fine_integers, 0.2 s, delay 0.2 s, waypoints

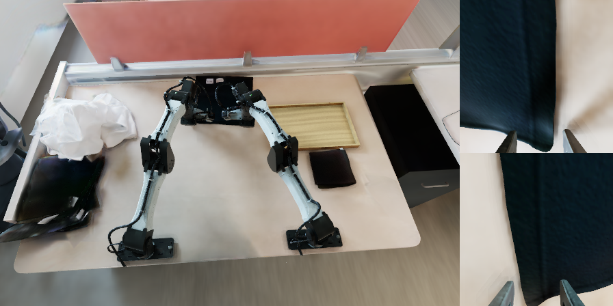R 540 -110 19, 27 -4 -96, 95 -14 27, 39. L 567 148 21, 29 -4 -96, -95 14 -29, 39. Camera -117 10 956, 47 -3 -88, -6 -100 0
54032,-10983,1869,22173,19071,2661,3926,56688,14796,2092,-19169,22121,-3336,3947

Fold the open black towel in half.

53426,-10935,1909,22233,19141,2434,3188,56368,14843,3125,-19106,22105,-3415,3178
